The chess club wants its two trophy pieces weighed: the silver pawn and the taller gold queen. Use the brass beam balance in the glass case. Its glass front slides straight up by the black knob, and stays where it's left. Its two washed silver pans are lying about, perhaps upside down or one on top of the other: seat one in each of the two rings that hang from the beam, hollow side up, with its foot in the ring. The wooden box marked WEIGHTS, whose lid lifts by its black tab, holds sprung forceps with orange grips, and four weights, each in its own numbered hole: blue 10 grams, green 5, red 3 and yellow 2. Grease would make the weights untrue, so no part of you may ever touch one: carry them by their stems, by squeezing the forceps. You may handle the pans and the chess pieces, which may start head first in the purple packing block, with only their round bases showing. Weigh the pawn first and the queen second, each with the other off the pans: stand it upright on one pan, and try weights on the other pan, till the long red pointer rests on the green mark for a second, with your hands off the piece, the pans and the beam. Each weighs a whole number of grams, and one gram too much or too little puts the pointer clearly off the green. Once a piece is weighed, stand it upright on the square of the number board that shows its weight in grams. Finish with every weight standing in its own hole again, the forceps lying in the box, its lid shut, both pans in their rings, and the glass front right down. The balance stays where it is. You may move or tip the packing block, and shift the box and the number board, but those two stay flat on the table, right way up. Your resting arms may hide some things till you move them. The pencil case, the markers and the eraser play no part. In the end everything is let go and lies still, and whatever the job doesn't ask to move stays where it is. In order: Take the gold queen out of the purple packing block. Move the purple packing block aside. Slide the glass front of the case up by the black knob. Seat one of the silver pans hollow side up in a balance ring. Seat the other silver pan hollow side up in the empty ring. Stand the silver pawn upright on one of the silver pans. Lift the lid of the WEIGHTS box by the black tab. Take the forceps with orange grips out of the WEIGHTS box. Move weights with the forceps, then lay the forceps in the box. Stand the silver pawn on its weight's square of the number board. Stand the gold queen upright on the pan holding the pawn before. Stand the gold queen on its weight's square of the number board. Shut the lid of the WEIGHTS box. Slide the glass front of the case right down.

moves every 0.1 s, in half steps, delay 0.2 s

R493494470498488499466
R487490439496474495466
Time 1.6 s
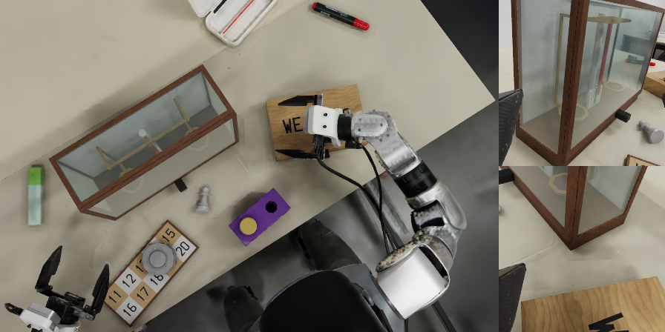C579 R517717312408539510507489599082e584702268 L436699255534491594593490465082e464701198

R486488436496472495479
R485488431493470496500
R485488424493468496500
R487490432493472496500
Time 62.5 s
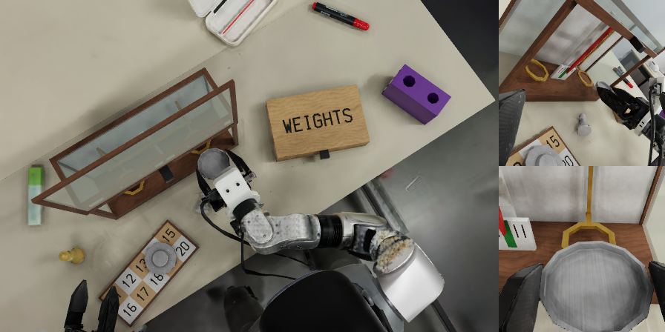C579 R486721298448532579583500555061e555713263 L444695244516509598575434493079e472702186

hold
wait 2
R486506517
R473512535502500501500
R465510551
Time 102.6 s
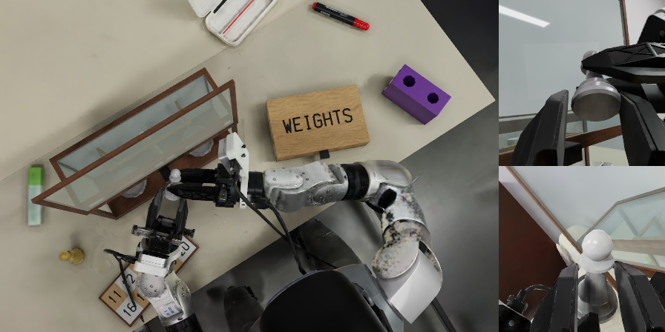C579 R473678281400493505499561579018e562699283 L475681279524441577597508476028e484716204

R500500500500500500490
R501500498500500500491
R500500500500500500494
R500500500500500500494
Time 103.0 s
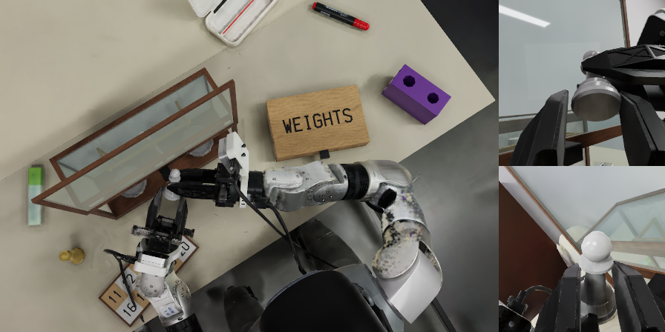C579 R473678281400493505499561579016e562699283 L475681279524441577597508476028e484716204

R501500498500500500504
hold
hold
hold
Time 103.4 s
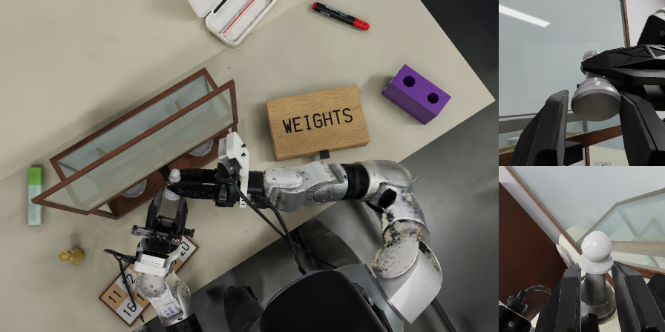C579 R473678281400493505500561579016e562699283 L475681279524441577597508476028e484716204

L502500501500500500519
L502500501500500500519
L499500502500500500513
hold
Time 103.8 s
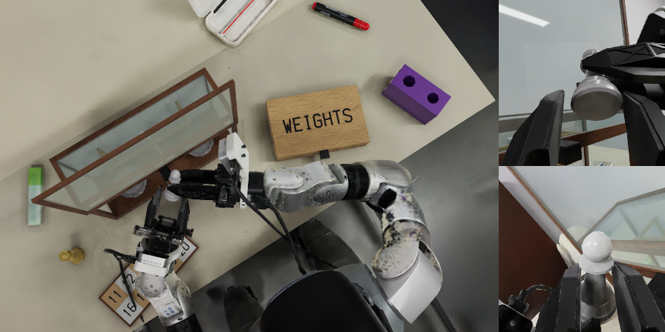C579 R473678281400493504499561579016e562699283 L475681279524441577597508476038e484716204

hold
hold
hold
L492518478
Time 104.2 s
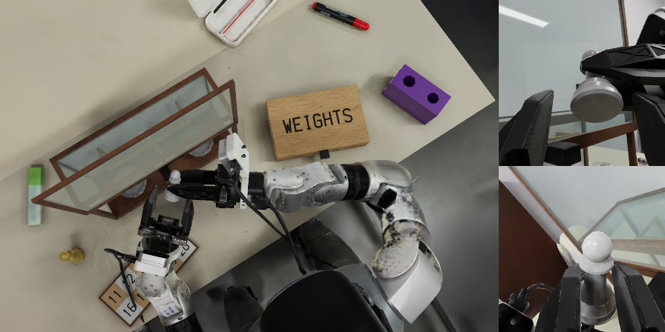C579 R473678280400493504499561579016e562699283 L475681279524441577597508476045e484716204

L485534457
R510502499 L476534437497494498500
R521506497501500498500 L474524433492492497500
R505522482508504488500 L476504427482486498500
R483532468513508480500 L475488424475482498500
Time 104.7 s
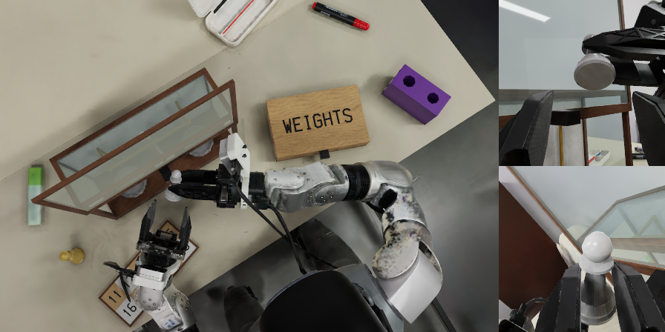C579 R475680281400494505500561579016e562699282 L473688271522445580597506477045e486714196

R459546460519516474500 L470488428471480498500
R452550460522520474500 L466492435471478498500
R451546473524524477500 L454512442471476498500
R453544484526528478500 L446528447469474499500
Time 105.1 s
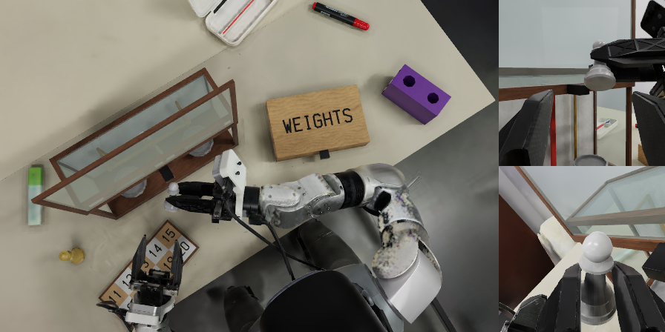C579 R470685275401505513514554583016e557701281 L468689258512461591599501487045e487707180

R468532494521520485500 L458522466479482499500
R472526496521520490500 L455530474478482500500
R471526500521522490500 L447546475477480499500
R472518499519518493500 L449548476477480499500
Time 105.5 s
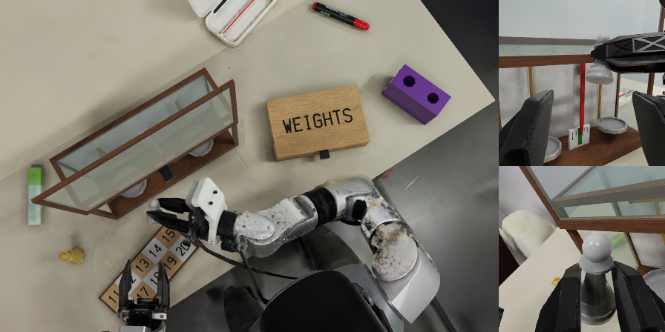C579 R464691273405512527530542586016e547702277 L462693252502474596600500498045e489701173

R472530503524518492500 L445548481471480500500
R470544507528520490500 L440550485465480499500
R469558504533518486500 L438544493459480497500
R477562506533514486500 L444532498462482497500
